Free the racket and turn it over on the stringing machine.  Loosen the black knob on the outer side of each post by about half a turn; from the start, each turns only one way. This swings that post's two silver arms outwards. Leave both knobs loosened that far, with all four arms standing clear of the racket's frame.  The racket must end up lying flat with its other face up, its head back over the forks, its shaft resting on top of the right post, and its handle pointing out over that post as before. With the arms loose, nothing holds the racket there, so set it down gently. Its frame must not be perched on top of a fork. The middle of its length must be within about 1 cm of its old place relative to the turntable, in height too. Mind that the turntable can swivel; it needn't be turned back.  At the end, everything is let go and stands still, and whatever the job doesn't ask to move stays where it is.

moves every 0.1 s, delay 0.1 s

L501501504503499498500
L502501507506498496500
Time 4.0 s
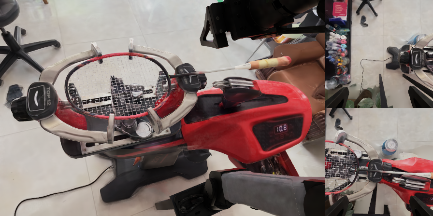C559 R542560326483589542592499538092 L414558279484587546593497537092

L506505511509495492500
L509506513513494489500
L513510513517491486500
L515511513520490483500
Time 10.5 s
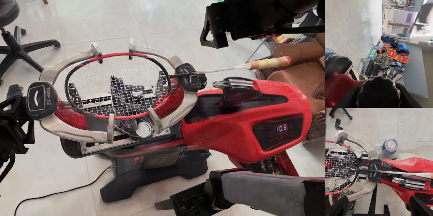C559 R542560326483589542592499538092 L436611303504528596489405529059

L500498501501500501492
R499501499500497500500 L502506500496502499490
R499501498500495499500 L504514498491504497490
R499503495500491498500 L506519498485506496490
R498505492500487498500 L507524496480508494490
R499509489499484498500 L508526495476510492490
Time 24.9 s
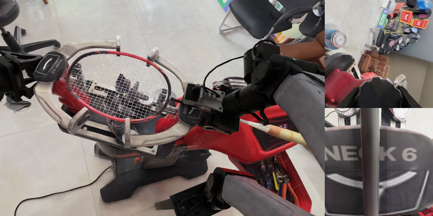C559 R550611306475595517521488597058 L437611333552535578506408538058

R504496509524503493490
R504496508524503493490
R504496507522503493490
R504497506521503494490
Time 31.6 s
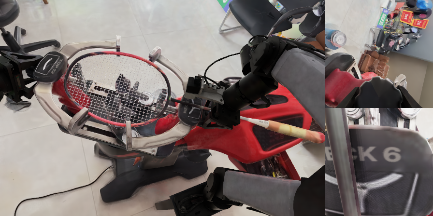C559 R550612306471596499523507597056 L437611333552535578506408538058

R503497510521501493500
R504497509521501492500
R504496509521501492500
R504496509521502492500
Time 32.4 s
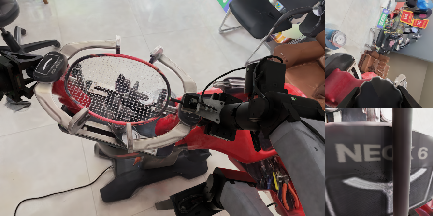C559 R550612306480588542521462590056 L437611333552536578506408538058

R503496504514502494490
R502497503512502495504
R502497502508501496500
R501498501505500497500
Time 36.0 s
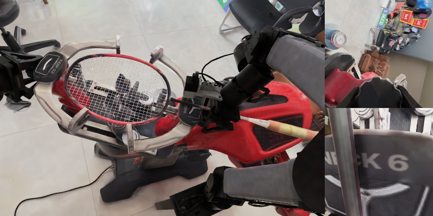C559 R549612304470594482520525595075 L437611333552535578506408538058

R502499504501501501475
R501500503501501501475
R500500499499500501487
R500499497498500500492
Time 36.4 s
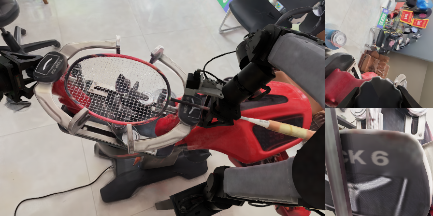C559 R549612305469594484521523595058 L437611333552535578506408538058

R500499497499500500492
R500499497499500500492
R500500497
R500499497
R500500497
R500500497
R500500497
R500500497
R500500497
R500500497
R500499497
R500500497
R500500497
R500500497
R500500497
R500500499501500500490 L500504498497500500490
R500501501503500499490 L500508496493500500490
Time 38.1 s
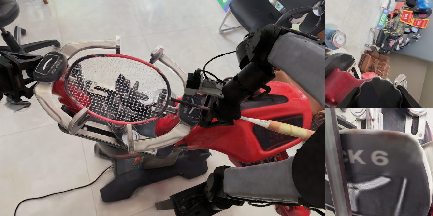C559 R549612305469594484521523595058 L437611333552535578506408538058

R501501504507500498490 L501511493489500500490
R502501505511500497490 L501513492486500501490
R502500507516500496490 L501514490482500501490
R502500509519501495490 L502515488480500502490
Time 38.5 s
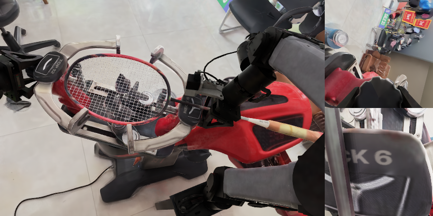C559 R549612305470595491522516596058 L437611333552540576507410543058

R503499509522501494490 L501514488479500502490
R503499510523501493490 L501514487479500502490
R503498510523501493490 L501513486479500502490
R503497510523501492490 L501512486479499502490
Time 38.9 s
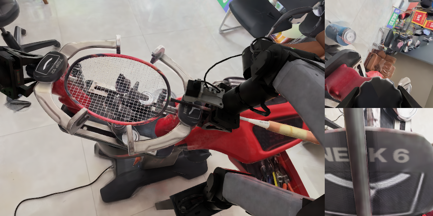C559 R549612305473596510522496597058 L437612333551550570510416553058

R504497510523502492490 L501512485478499502490
R505496510523502492490 L501511485478499502490
R505496509522503492490 L500510486479500502490
R504496507521503492490 L500510486479500502490
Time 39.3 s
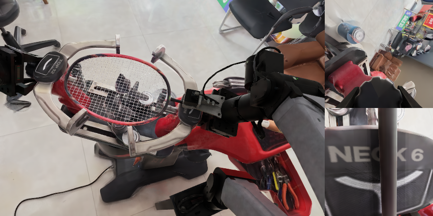C559 R549611306477592531520473594058 L437612332548561563512425565058

R504496506520503492490 L500509488480501502490
R504496505519503493490 L500507488481500502490
R504496504516503494490 L500505490484500501490
R503497504513502495490 L500503492486500501490
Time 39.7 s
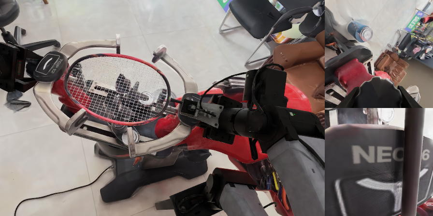C559 R549611306481585548520455587058 L437612333547569555515433572058

R503498503509502496490 L500501496490500500490
R502499502507501496490 L499499498493500500490
R502499503505501497530 L499499497495500500490
R502499504504501497530 L499498497495499500490
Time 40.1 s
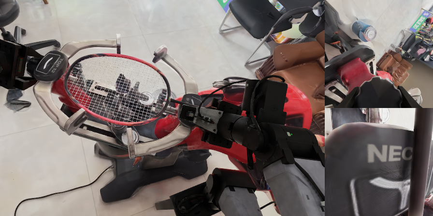C559 R549612304482583553520450585068 L437612333546572552516436575058

R502498507504501497519 L499499497495499499490
R503492516508501497500 L499499498496500499490
R503492517508501497500 L499499498496500499490
R503492517508501497500 L499499498496500499490
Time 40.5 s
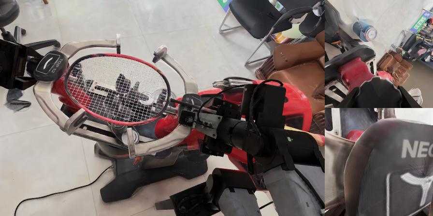C559 R549613302483585550519453586087 L437613333546573551516437576058

R502492515506501498500 L499499498
R501494512503501500500 L499499498
R500495510499501502500
R499495508495501503500
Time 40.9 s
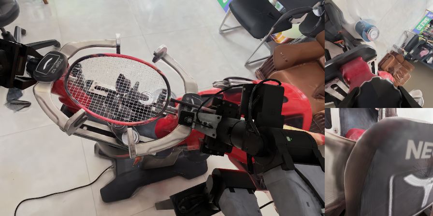C559 R549613302484585550518452586087 L437613332545574549516439578058

R498493507491500504500
R497492505488500505500
R497492504486500506500
R497491503484500507500
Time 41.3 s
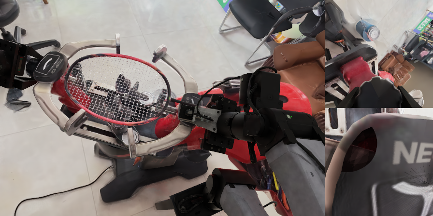C559 R550614302483592536519467593087 L437613332545575549516440578058

R496491503484500508500
R496491502483500508500
R496492502483500508500
R496492502483500508500
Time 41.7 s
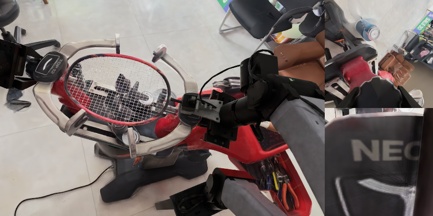C559 R550613302479597516521489597087 L437613332546575548515440578058

R496492502483500508500 L500499502
R495491502483500508500 L500499502
R496492503484500508500 L500499502
R496493505485501508500 L500499502
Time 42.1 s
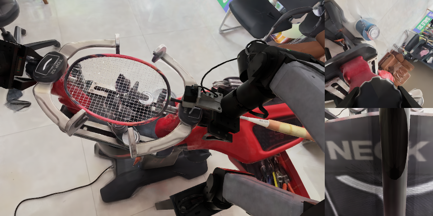C559 R550613302476597495521511597087 L437613332546574548515440578058

R497493507489501508500 L500499502
R497494509492501507500 L500499502
R498495511496501506492 L500499502
R498495513499501505492 L500499502
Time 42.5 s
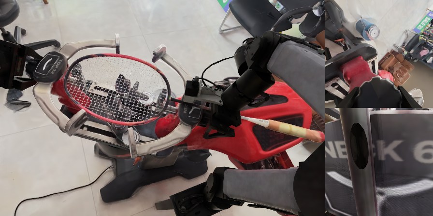C559 R550613301473595483521523595085 L437613332546574548515440578058

R497495512501501504490 L500499502
R497495510502501504494 L500499502
R497495509502501504500 L500499502
R497495508502501504500 L500499502
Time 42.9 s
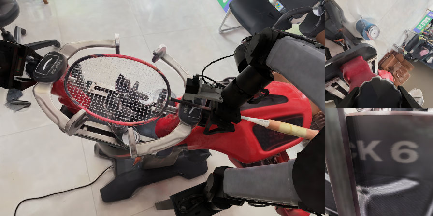C559 R550613303472594482521525595075 L437613332546574548515440578058

R497495507502501504500
R497495507502501504500
R497495507501501504475
R498497506501501503475
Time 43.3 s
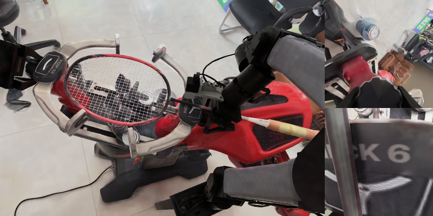C559 R550612304471594483521524595069 L437613332547574548515440578058

R497498500499500502487
R496498497499500502493
R496498497499500502493
R496499497499500502493
R497498497
R497499498
R497499498
R497499498
R497499498
R497499498
R497499498
R497499498
R497499498
R497499498
R497499498
R498499498
R498499498
R498499498
R498499498
R498499498
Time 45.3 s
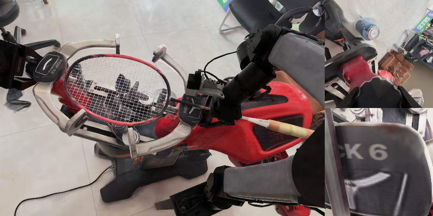C559 R550612305470594484522523595057 L437613332547574548515439578058

R499499500502501500490 L500501497497499501490
R499500502504501500490 L500503493495499501490
R500500504508501499490 L500505490491499502490
R500500506512501498490 L500506488487499502490
R501500508518501496490 L500506486484499503490
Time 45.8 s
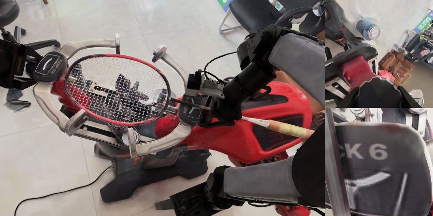C559 R550612305470594486522521595057 L437613332546576546516442580058

R501499510521501495490 L500506484482499503490
R502499511524501494490 L500506483481499503490
R502498512525500493490 L500505482480498504490
R502497512526500492490 L499505481480498504490
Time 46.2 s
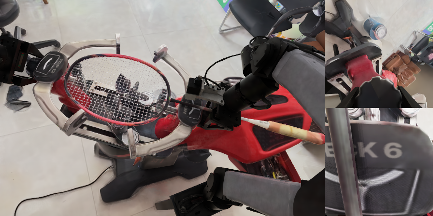C559 R550612305472596500523507597057 L437613332545581538518450585058

R503497513527500492490 L499504480480498504490
R503496513527500492490 L499504480479498504490
R503495513527500491490 L499503479479498504490
R503495513526500491490 L499503477478497504490
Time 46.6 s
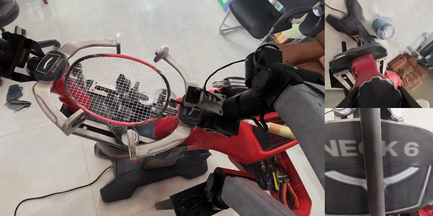C559 R550612304476595521524485596057 L437613332543586528520461590058

R504495514526500491490 L499502476478497504490
R503495513525499491490 L498501476477496504490
R503495513525499491490 L498501476477496504490
R503495512522499491490 L498500479480496504490
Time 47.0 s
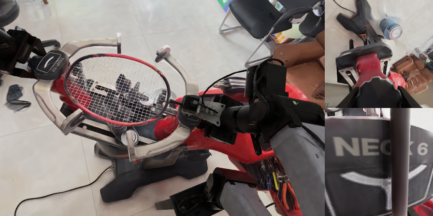C559 R550612304481589541525464590057 L437613333540590516523473594058

R503496512519498492490 L497500481483496504490
R503496513514498493490 L497500481485495503490
R502497513511497494490 L497500484488495503490
R502497512510497494490 L497500487490495503490
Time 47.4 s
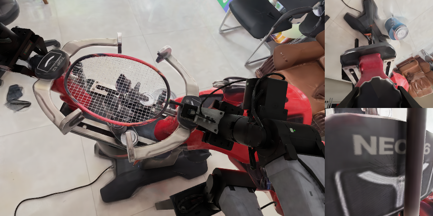C559 R550612303483585549524456586057 L437613333539591510525479595058

R502497512510497494490 L496499490492495502490
R502498511510497494490 L496499490493495502490
R502497512509497494490 L496499490493495502490
R502498512508497494490 L496499490494495502490
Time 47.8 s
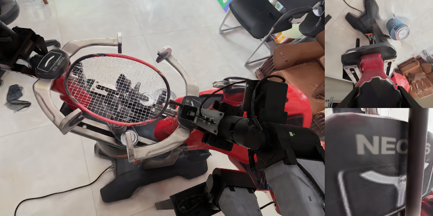C559 R550612303483585551524454585057 L437613333539592509525480595058

R502497512508497494490 L496499490494495502490
R502497512508497494490 L496499490494495502490
R502497512508497494490 L496499490494495502490
R502497512508497494490 L496499490494495502490
R502497512508497494490 L497499490494495502490
R502497512508497494490 L497499490494495502490
R502497512508497494490 L497499491494495502490
R502497512508497494490 L497499491494495501490
R502497512508497495490 L497499491495495501490
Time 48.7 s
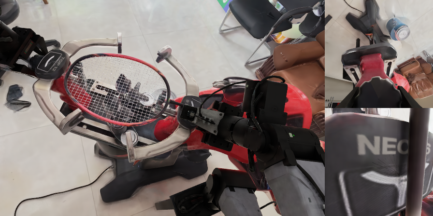C559 R550612303484584551524453585057 L437613333538592509524481595058

R502497511508497495490 L498499492495496500490
R501497511508497495490 L498500492496496500490
R501497510507497495490 L498499493496497500490
R501498509506497496490 L499499494497497500490
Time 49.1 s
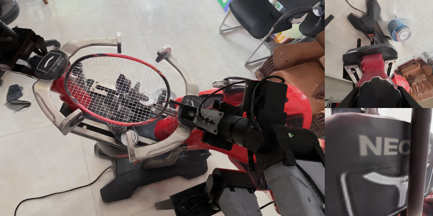C559 R550612304484584552523452585057 L437613332537593508523483596058

R501498509506498496490 L499499494497497500490
R501497509506498496490 L499500495497498499490
R501497508506498496490 L499500495498498499490
R501497508506498496490 L500500496
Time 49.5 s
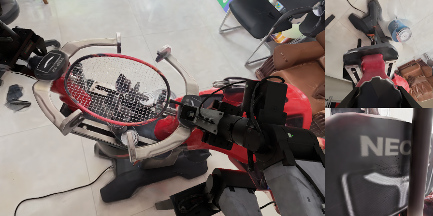C559 R550612304484584552522452585057 L437613332536593507523484596058

R501497508506498496490 L500500496
R501497507506498496490 L500500496
R501497507505498497490 L500500497
R500498507505498497490 L500499497
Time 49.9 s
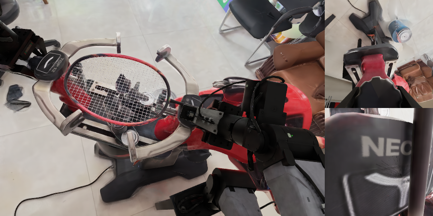C559 R550612305484583553522451584057 L437613332536593507522484596058

R500498507505499497490 L500500497
R500497507505499497490 L500500497
R500497506505499497490 L500499497
R500497506505499497490 L500499498
R500497506505499497490 L500500498
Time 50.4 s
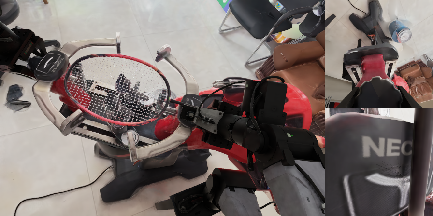C559 R550611305484583553522451584057 L437613332536593507521485596058

R500498506504499497490 L500500498
R500498506505499497490 L500500498
R500498506505499497490 L501499498
R500497506505499497490 L501499498
R500498506504499497527 L501500498499500499531
R500498506505499497527 L500500498499500499531
R503497508506500496518 L501500503503506500519
R511495515508504494500 L507501513510514503500
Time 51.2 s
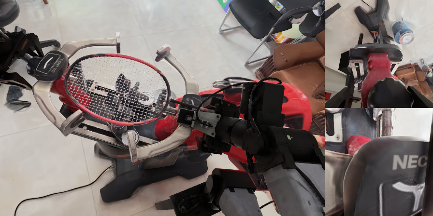C559 R547612302479584551519453586083 L435613327539592502507494600088

R512497515507504494500 L509501516511516504500
R512497514506504494500 L509501516512517504500
R512498511505504494500 L506501520515516504500
R511497508504503494500 L505500525518515503500
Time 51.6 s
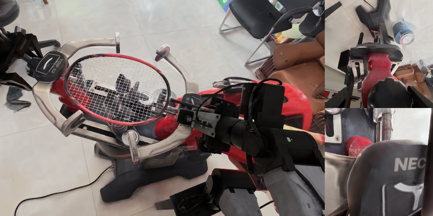C559 R547612303479583552518451585083 L434613327538592502508495600088

R511495505503502495500 L504498529522514502500
R511493503503501496500 L502495532526513501500
R513490501503501496495 L502490534530512500500
R513486500504501497495 L502487537534512499500
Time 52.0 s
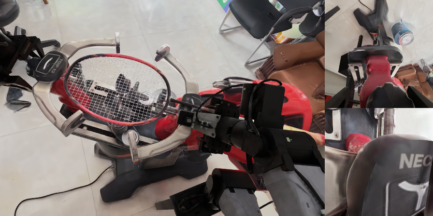C559 R549612303481583552516450585082 L435615328537593506511489599088

R515482502506501497495 L503484538537512498500
R516479503507502496500 L504483539539512497500
R517477505509503495500 L502481537541511497500
R517475507511503494500 L500480537542511497500
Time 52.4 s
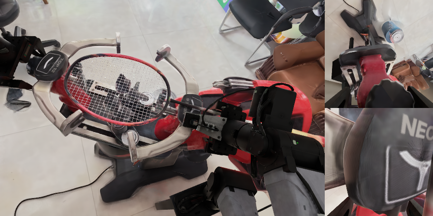C559 R552612301483584552517450585077 L436615329539590520511474596088

R517474509513503493500 L499478535543511498500
R518473511514504493500 L500475535543511498500
R518473512515504493492 L500473534543512499500
R518474512515504492492 L500471533543511500500
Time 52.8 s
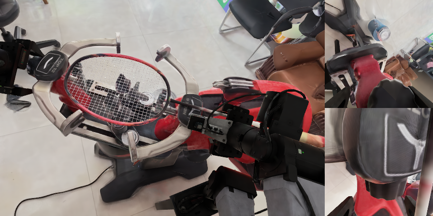C559 R556610300488581557518445582075 L436615329543582538508455589088

R518475512515503492491 L500470532544511500500
R517476512515503492495 L500468530544511501500
R518478512515504492493 L500466529544510501500
R517479513515504492495 L500465526544509501500
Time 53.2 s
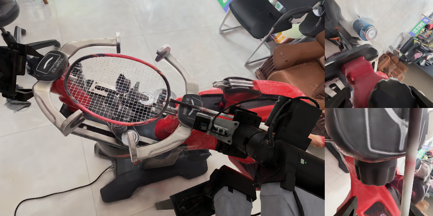C559 R560606301495576565518437575063 L437615331547568556506434575088

R518481513514504492492 L500465523542509502500
R520481514514504491494 L500466520540509502500
R520480515514505491492 L500468517536508503500
R519481515514504491495 L501470514533508504500
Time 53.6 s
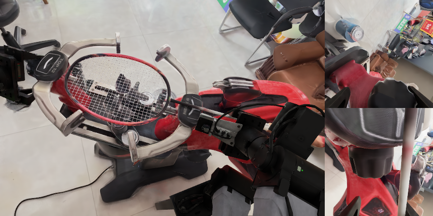C559 R563606301499573569519433572053 L437615332549554569501421561088

R516482514512504492493 L501473512529508505500
R515483513511504493495 L501475510526508505500
R514482512510503494500 L501476509524508506500
R513482512509503494500 L502480508521508506500
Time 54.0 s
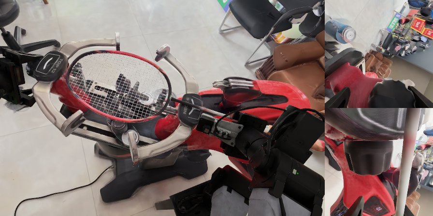C559 R564607302501571571519431569046 L436615332549547573499416554088

R513482511509503494500 L502483507518508506500
R511482511509502494500 L502486506516507506500
R512482511509503494500 L502486506516507507500
R510483511508502494500 L502486506516508507500
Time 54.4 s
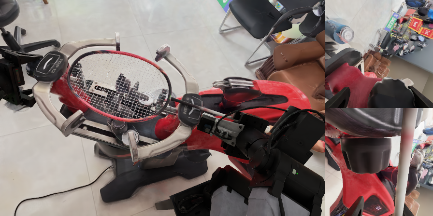C559 R565606302503570572519429568046 L437615332549545574498415553088

R508485509507502495500 L502485506516508507500
R507489506505502496500 L502486506516508507500
R506492504503502498500 L502486506515508507500
R504495502 L502486506515508507500
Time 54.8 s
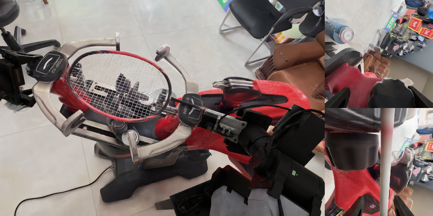C559 R566603305505565576516425564046 L437615331550545574498415553088

R503497500 L502486507515507507500
R502498500 L501487508514506507500
R501498500 L500488508513504507500
L498490508510503506500
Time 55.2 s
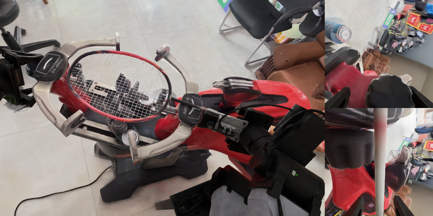C559 R567603305506565576516424563046 L437613332552541575503411546088

L498494506507501504500
L498497504504500502500
L498499503
L499502501
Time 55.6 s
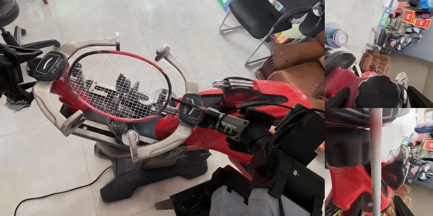C559 R567602305507565576516424563046 L437610333552537577507408540088

L499504500
L500504500
L500504500
L500504500
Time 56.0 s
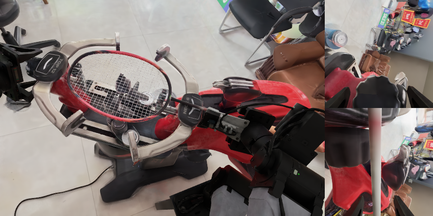C559 R567602305507565576517424563046 L437610333552537577507408539088

L500502500
hold
hold
hold
R500501499500500500487
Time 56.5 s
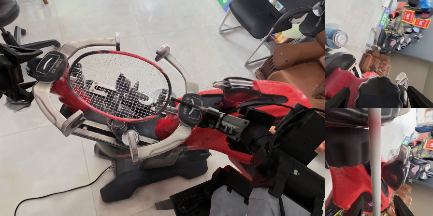C559 R567602305507565576517424563046 L437611333552537577507408540088

R500501498500500500487 L500501500500500499500
R500501498500501500482 L500501500501500500500
R499501498500500500488 L500500500502500500500
R499501498500500500483 L500500500502500500482
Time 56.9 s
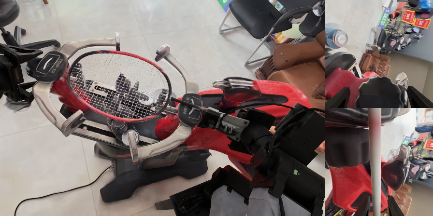C559 R568602305507565576517424563022 L437611333552537577506409540088

R500501498500501500488 L499499500502500500482
R499501498500500500494 L499499501502500500491
R499501498
R500501498
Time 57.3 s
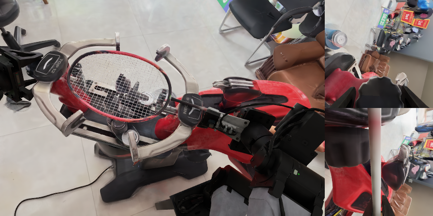C559 R568602305507565576517424563011 L437611333552536578506408539070

R499501498
R499502499500500500489 L500500499500500500480
R499502499500500500489 L500500499500500499480
R499501500500500500493 L501500499500500500489
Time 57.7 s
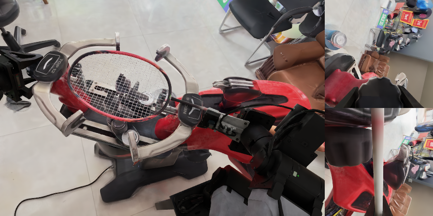C559 R567602304508564576517424563007 L437611334552535578506408538061

R500501500500500500493 L501500499499500500490
R500501501500500500493 L501500499499500500490
hold
L501508495493500499490
L502515490488500499490
L503519486480500500490
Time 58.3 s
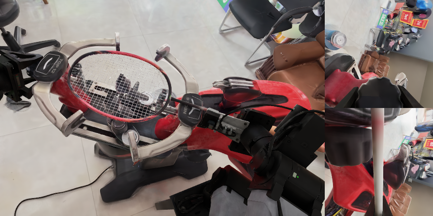C559 R567602304508564576517424563007 L437611334552535578506408538061

L503523481474500501490
L503524478468499503490
L504524474464499504490
L503522473462499504490
